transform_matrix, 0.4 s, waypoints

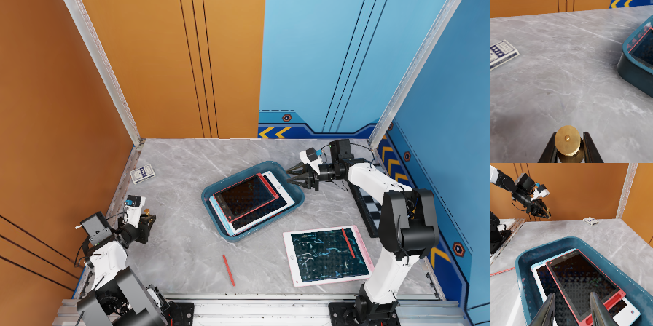R 382 -101 200, 4 98 -22, 100 -4 -1, 36. L 274 375 107, 79 -29 -54, -31 -95 7, 25. Camera -126 54 875, 64 0 -77, 0 -100 0
right matrix: 0.019 0.999 0.036 0.382 0.216 -0.039 0.976 -0.101 0.976 -0.011 -0.217 0.200; gripper: 0.036
left matrix: 0.530 -0.307 0.790 0.274 -0.110 -0.949 -0.295 0.375 0.841 0.070 -0.537 0.107; gripper: 0.025

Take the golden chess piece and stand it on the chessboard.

right matrix: 0.006 0.999 0.048 0.383 0.231 -0.048 0.972 -0.078 0.973 0.005 -0.231 0.197
left matrix: 0.305 -0.750 0.587 0.325 -0.328 -0.662 -0.674 0.220 0.894 0.013 -0.448 0.136; gripper: 0.021
